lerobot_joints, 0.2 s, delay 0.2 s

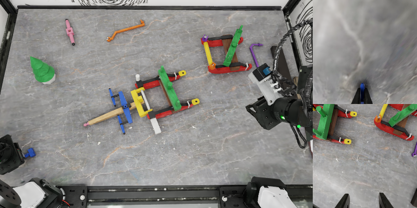R joints -7 58 60 -66 -18 -33, 235 -276 214, 45 27 -85, 51 -86 0, 39. L joints 47 80 34 -45 3 -73, 131 430 14, 4 -6 -100, 87 50 0, 4. Camera -7 5 853, 36 -2 -93, -1 -100 2
{"right_j1.pos": -6.7, "right_j2.pos": 58.4, "right_j3.pos": 60.4, "right_j4.pos": -65.8, "right_j5.pos": -18.4, "right_j6.pos": -32.9, "right_grip.pos": 42, "left_j1.pos": 47.1, "left_j2.pos": 80.0, "left_j3.pos": 34.0, "left_j4.pos": -45.4, "left_j5.pos": 3.2, "left_j6.pos": -72.8, "left_grip.pos": 4}

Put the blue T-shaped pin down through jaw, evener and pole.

{"right_j1.pos": -2.5, "right_j2.pos": 61.4, "right_j3.pos": 63.6, "right_j4.pos": -66.5, "right_j5.pos": -17.6, "right_j6.pos": -38.1, "right_grip.pos": 43, "left_j1.pos": 46.2, "left_j2.pos": 77.3, "left_j3.pos": 37.2, "left_j4.pos": -53.0, "left_j5.pos": 5.4, "left_j6.pos": -71.8, "left_grip.pos": 0}
